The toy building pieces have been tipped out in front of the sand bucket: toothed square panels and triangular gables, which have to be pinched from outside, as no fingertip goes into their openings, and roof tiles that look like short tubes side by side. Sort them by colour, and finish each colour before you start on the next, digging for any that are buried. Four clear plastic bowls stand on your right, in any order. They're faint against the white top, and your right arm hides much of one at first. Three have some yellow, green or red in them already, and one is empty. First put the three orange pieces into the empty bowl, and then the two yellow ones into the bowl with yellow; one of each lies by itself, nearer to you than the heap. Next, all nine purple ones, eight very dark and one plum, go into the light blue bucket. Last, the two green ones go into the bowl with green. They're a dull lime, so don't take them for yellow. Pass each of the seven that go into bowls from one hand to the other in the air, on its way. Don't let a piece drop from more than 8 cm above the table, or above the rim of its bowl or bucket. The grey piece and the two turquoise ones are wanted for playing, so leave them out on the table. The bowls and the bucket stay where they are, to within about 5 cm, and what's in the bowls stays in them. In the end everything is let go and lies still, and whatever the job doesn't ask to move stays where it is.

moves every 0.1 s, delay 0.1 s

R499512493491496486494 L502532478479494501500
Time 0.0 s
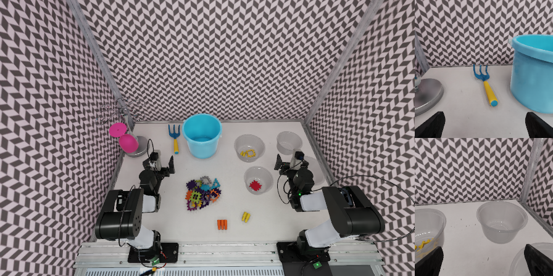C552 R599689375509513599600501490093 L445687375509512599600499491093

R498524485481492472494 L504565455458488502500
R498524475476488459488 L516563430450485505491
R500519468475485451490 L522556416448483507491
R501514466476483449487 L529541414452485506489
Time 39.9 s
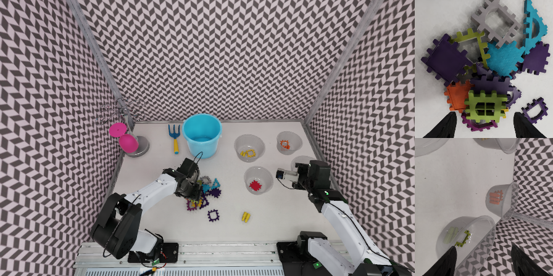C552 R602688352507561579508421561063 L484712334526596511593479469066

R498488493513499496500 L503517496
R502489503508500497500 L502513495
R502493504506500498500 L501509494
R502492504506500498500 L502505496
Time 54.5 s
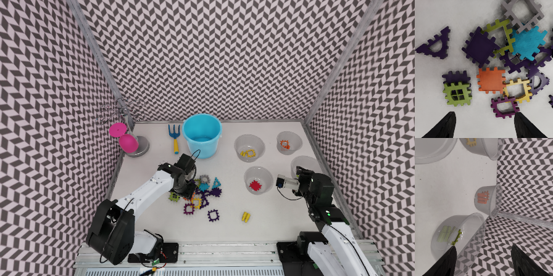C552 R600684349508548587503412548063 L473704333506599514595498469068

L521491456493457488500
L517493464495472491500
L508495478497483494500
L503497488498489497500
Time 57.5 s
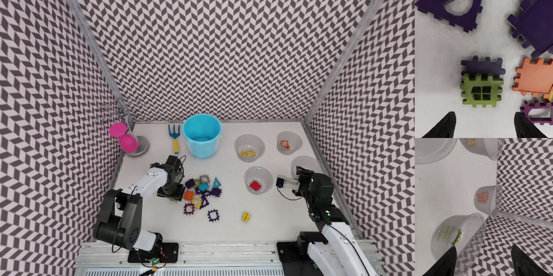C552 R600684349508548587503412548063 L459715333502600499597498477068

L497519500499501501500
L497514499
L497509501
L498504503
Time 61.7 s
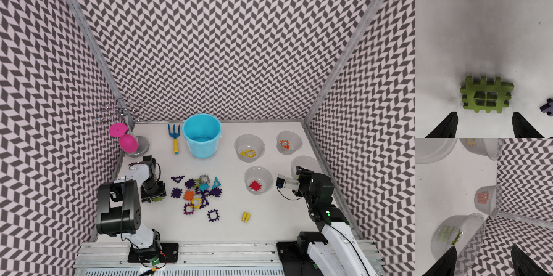C552 R600684349508548587503412548063 L438718331502599488595501532065

L548460512505442506512
L554469512505437505508
L555475509504438504506
L554476509504440504500
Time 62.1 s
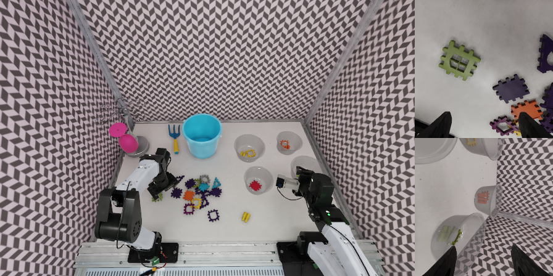C552 R600684349508548587503412548063 L453707336502600495570502571078

L547479510504457502500
L540484509503472502500
L521490505501484502500
L508494502500490502500
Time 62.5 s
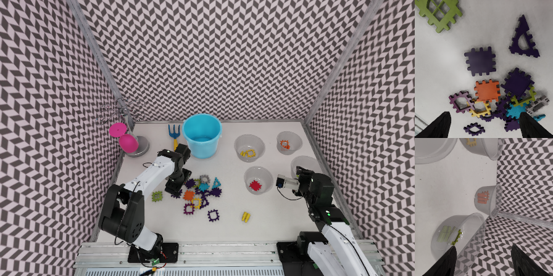C552 R600684349508548587503412548063 L470702339503600500540499592079

L499495500499494503500
L497496500499497503500
L497496500500499503500
L498496501
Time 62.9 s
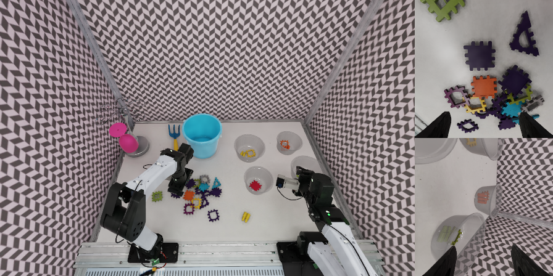C552 R600684349508548587503412548063 L471702339503600500534499594079

L498496501
L498497501
L498499500
hold
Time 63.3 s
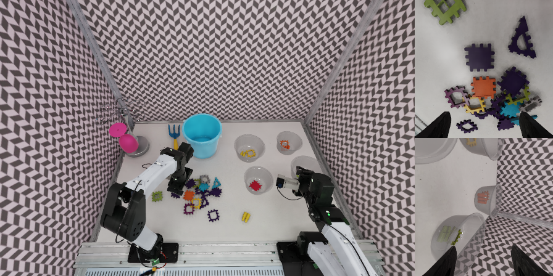C552 R600684349508548587503412548063 L470701340501600500533500594079

hold
hold
hold
L502502502500514499500
L504504503501528499500
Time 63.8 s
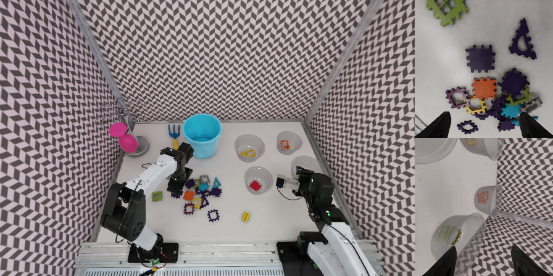C552 R600684349508548587503412548063 L470701340500600500534500594079

L507507504501541499495
L509509504501549499495
L510511504501552499492
L510512503501553499495
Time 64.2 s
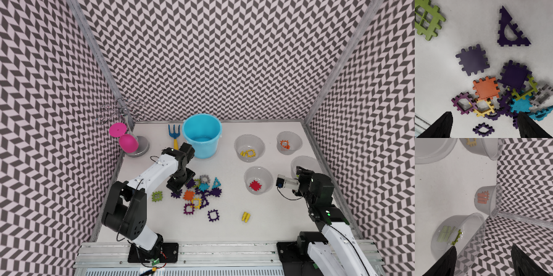C552 R600684349508548587503412548063 L471702340500600500563500578074

L509513503501553499494
L509515502501553499500
L510517503501553499494
L511518504502553499500
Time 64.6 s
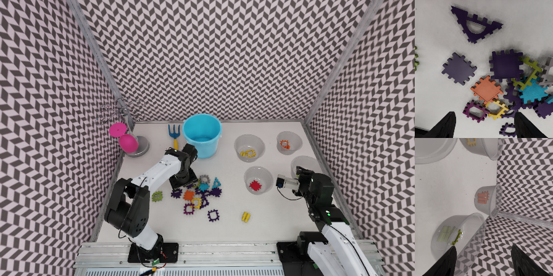C552 R600684349508548587503412548063 L473705341500600500592500539067

L512521505502552499500
L512524504502550499500
L509525501501539499500
L507525497499528500500
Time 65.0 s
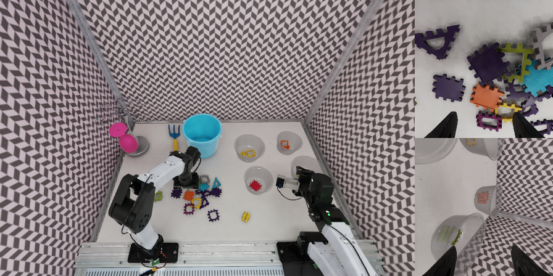C552 R600684349508548587503412548063 L476710341500600500600500494064

L505517498500517499500
L504511500500510499500
L503506501501506498500
L503505501501504499500
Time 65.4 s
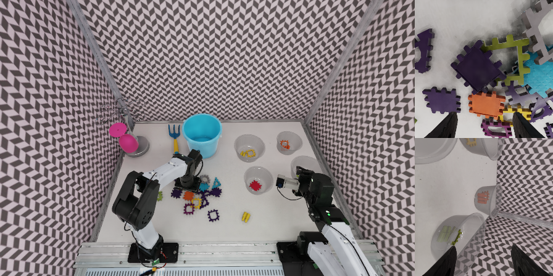C552 R600684349508548587503412548063 L477714340499600498598500478064

L502505501501503499500
L502505500501503499500
L503508502502503498500
L504510505502502498500
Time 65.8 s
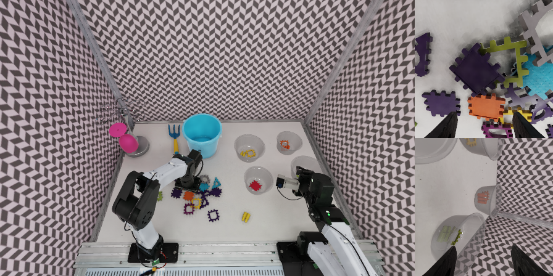C552 R600684349508548587503412548063 L477715341500600499597500476064

L504514505502501498500
L504517504
L501517499500500499500
L500514497499500500500
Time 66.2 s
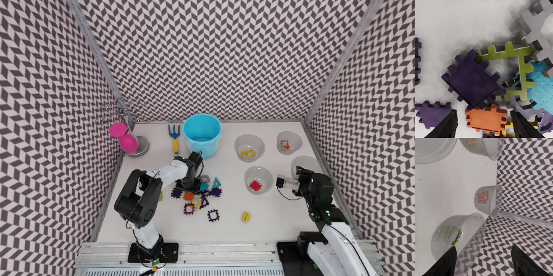C552 R600684349508548587503412548063 L477719341500600500597500474064

L500509498
L500508497
L500508496
L499508496
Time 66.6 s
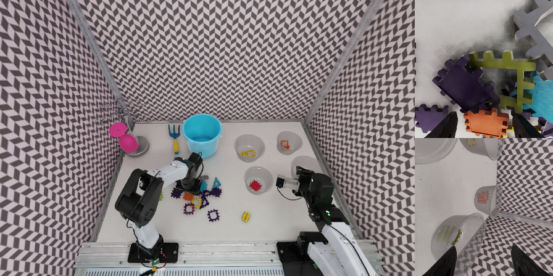C552 R600684349508548587503412548063 L477720341500600500597500474064

L499508496
L500508496
L500508496
L500508496
L499508496498500500468
L499508496498500500468
L498508497499499501481
L496509497
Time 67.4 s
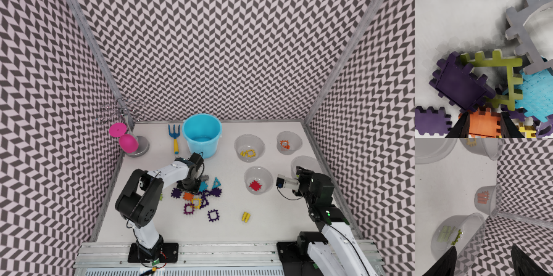C552 R600684349508548587503412548063 L479720341502600501596499473035

L496508496498499501500
L495508495497499501500
L495508495497499501507
L495508495497499502500
L495508496497499501500
L495508496497499501500
L496508496498499501500
L495508496498499501500
L495508496497499501500
L495508495497499501500
L495508495497499502500
L495505496497499501500
L495501496497499501500
L496501497
L496501497
L496501497498499501516
L496500497498499501516
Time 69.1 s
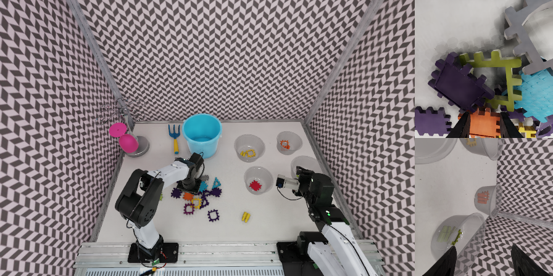C552 R600684349508548587503412548063 L479720341502600501596498473037

L492489489495498503511
L488476482492497505500
L490459475493497504512
L495442477497497502512
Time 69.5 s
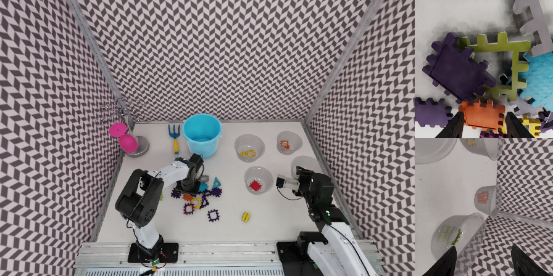C552 R600684349508548587503412548063 L476719337498600494596500473052

L504440485504498498508
L509445491508499496500
L508465494506499496500
L504479497504498498500
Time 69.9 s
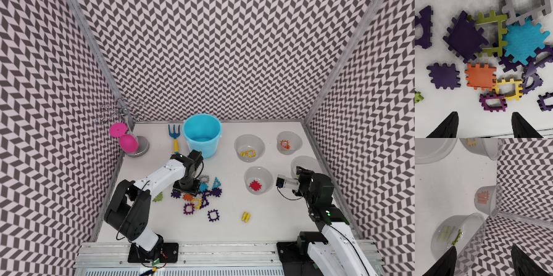C552 R600684349508548587503412548063 L477705333499600496596500473062

L503486500503498498500
L503487502503498498500
L504487503504498498500
L504487504504498498500
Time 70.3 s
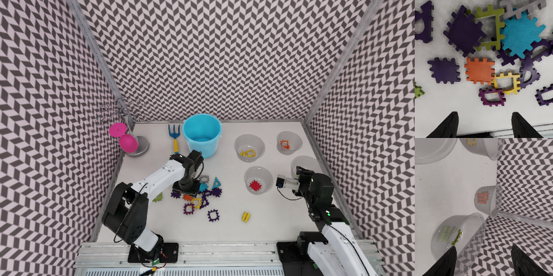C552 R600684349508548587503412548063 L477704332498600496596500473062

L504488504504498497500
L503491503503499498500
L502496501
hold
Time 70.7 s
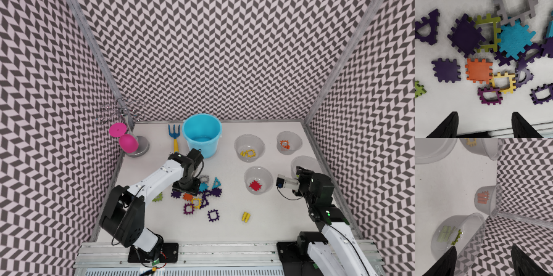C552 R600684349508548587503412548063 L477701333500600499597499474062

hold
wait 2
L499503503500488499500
L497504505501475499500
L494507507501462499506
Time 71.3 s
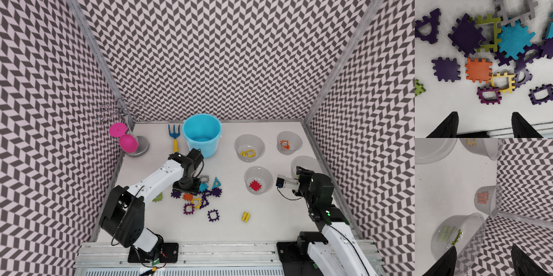C552 R600684349508548587503412548063 L478700333501600499598499479062

L491510508501455499506
L488513508500451499508
L486516505499451499505
L486517504498451499507
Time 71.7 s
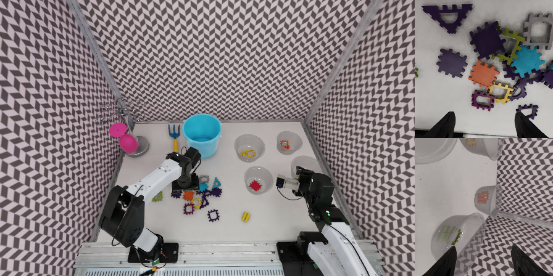C552 R600684349508548587503412548063 L476701335502600502598498519070

L486518504498452499500
L485518506499452499506
L485520506499453499500
L481524509499454499500
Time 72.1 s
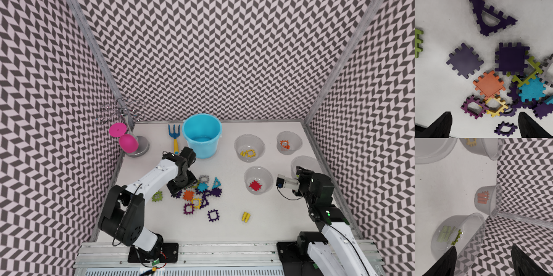C552 R600684349508548587503412548063 L472704338502600503580497561077

L478527512499455498500
L474533512499459498500
L474536512499463498500
L482537506498477499500
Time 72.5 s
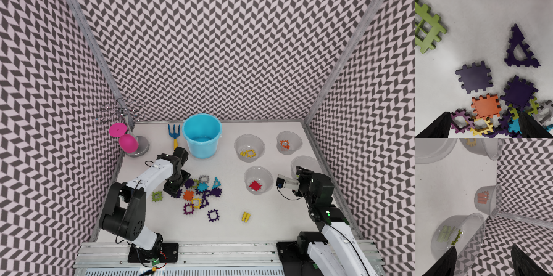C552 R600684349508548587503412548063 L465710342502600504547495588078

L490536501498489500500
L496531494496496500500
L496527489495498500500
L496519490496499500500
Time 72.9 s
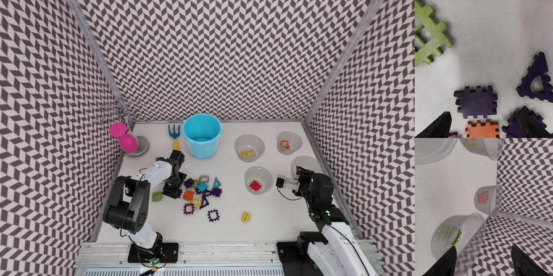C552 R600684349508548587503412548063 L462718343501600503534497594078

L497514491496499500500
L497511493497499500500
L497510493496499500500
L497510492496499500500
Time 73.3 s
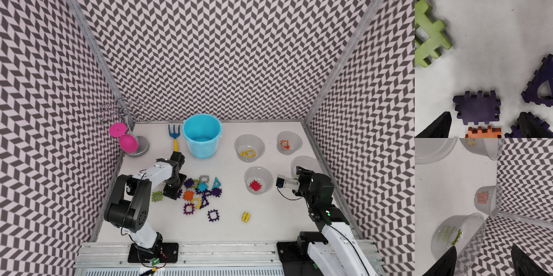C552 R600684349508548587503412548063 L462720343501600503534497594078

L497510491496499500500
L497508492497499500500
L498505495
L499502498
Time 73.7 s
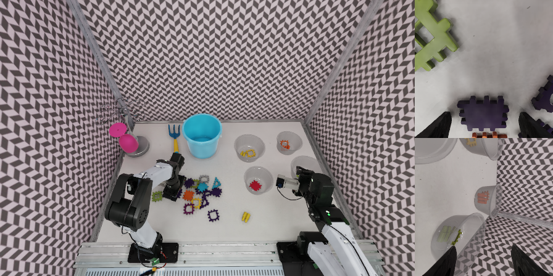C552 R600684349508548587503412548063 L461722341501600500534499594078

hold
hold
L500502499499500500460
L500502499499500500460
L500502499499500500470
